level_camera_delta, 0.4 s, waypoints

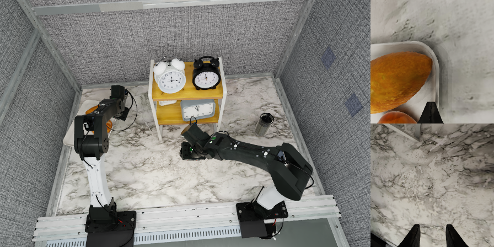R -24 882 413, -47 85 26, 89 44 16, 29. L -381 967 685, -34 84 42, 89 44 -16, 0. Camera 997, -2 84 54, 100 2 0

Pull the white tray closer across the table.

R500500500500500500499 L499505500498500500500
